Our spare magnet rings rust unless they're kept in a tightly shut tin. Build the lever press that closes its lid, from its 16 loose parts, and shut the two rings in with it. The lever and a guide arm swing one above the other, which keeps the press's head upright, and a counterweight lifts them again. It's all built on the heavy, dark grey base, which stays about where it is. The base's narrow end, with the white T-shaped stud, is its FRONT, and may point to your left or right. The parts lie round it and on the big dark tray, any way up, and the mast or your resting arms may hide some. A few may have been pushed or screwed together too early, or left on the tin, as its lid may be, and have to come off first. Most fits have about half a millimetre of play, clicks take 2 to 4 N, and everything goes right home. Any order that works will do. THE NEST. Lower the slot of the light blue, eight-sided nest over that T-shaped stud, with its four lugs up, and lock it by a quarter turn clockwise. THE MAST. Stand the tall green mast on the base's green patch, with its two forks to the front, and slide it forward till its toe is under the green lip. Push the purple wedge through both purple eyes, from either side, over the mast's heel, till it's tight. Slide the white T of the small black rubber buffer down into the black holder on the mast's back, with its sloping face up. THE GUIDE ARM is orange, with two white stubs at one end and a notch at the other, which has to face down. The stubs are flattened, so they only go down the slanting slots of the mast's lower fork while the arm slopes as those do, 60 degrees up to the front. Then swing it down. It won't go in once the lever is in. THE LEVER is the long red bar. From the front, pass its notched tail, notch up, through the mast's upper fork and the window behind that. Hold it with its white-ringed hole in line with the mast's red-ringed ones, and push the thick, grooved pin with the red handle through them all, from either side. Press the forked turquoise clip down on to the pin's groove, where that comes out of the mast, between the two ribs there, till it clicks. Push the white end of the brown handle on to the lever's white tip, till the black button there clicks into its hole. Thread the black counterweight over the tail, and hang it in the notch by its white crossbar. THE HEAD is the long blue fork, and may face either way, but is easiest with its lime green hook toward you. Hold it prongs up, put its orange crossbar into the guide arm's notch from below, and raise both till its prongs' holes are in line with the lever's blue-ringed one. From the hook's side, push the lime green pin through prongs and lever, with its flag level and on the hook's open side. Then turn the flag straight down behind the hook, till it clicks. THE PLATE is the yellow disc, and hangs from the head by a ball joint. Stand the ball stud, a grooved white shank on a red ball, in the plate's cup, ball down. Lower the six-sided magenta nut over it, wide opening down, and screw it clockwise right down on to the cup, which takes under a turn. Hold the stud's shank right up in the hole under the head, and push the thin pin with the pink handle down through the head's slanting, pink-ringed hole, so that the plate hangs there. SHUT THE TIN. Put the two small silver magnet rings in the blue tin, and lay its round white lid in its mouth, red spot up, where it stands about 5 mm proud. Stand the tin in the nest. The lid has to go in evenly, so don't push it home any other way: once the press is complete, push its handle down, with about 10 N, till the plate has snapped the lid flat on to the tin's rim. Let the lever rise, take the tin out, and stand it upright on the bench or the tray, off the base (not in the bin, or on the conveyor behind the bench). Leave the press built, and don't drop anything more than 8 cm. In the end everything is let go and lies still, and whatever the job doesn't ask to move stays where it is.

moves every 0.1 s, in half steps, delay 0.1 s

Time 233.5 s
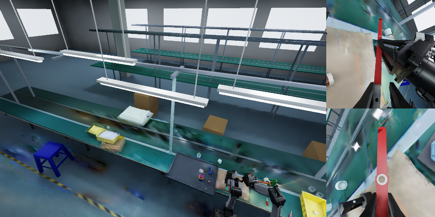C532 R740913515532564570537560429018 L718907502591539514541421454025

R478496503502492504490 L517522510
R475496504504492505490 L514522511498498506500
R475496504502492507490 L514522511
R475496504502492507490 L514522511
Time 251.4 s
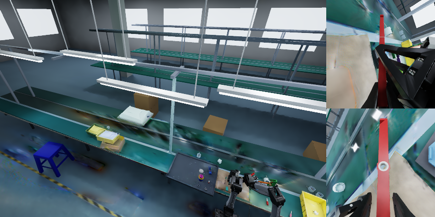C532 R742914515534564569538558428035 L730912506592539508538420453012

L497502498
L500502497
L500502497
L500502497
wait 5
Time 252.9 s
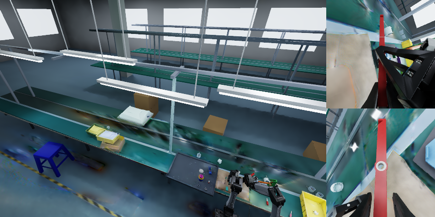C532 R742915514534564569538558428035 L730912506592539508538420454012

R487472473
R491472466
R493472462497506500500
R495474464496506499500
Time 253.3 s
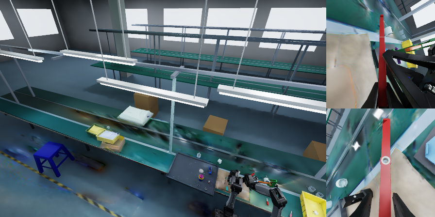C532 R739910512531563571539559429035 L730912506592539508538420454012

R508480466494506498500
R518484469494506495500
R530484463492504494500
R538480459492502494500
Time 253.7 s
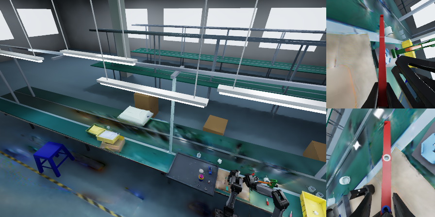C532 R738906509531564571539559430035 L730912506592539508538420454012

R553476445487496490500
R565476439485492487500
R558484441484488488500
R554496438481484486514
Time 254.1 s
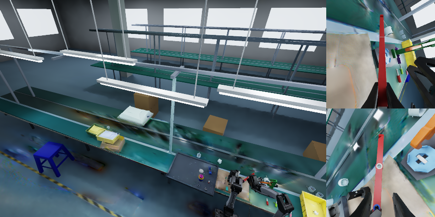C532 R746901502533564570541557429035 L730912506592539508538420454012

R552506434479480485514
R553510428477478483507
R553510425479476482500
R549512424479474482500
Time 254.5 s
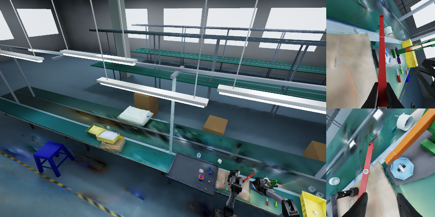C532 R756900492533566568549549428049 L730912506592539508538420454012

R546516424477472481500
R540522423477472481500
R535524422477470481500
R531528421479470482500
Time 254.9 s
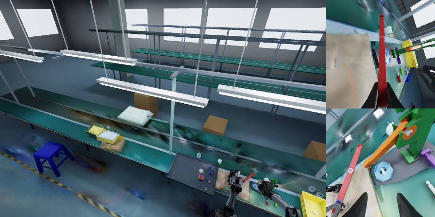C532 R766901480533567566560538430049 L730912506592539508538420454012

R527530420479468482500
R522534419480466480500
R517536423480466480500
R513542425481464479500
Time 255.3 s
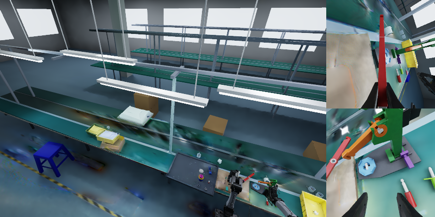C532 R772905467534569565571527435049 L730912506592539508538420454012

R511548428482462477500
R504544441485466479500
R497548453485468479500
R492548467487470483500
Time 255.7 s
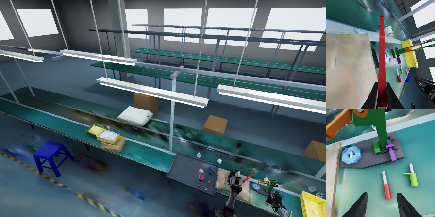C532 R777911455535569564581513442049 L730912506592539508538420454012

R495550474489474484500
R495538486494478488500
R494522501500482490500
R496510512504486491500
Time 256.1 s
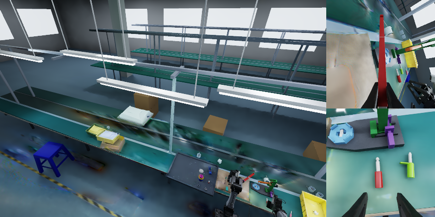C532 R776921448532573560587502451049 L730912506592539508538420454012

R498502516508490493500
R498502516508492496500
R498502516508494496500
R498500516508496499500
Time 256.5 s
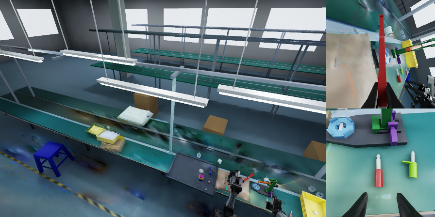C532 R775924448533572561589499454049 L730912506592539508538420454012

R497500515507496500500
R495504516504496501500
R493506512
R493504512
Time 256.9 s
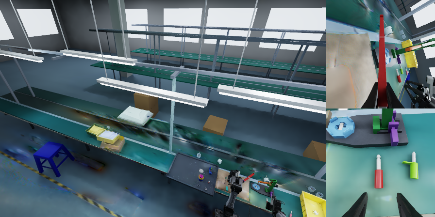C532 R775925448532571562589499455049 L730912506592539508538420454012

R498496513
R500492513506498499500
R499494512
R500496510
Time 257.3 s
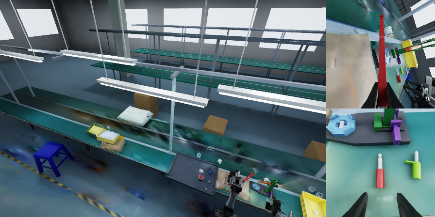C532 R775926448532571563589499455049 L730912506592539508538420454012

R498496509
R498498506
R498498503
hold
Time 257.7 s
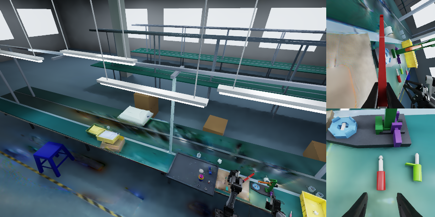C532 R775925449532570564590499456049 L730912506592539508538420454012

hold
hold
R502502504
R504502508503502500500
R506504509
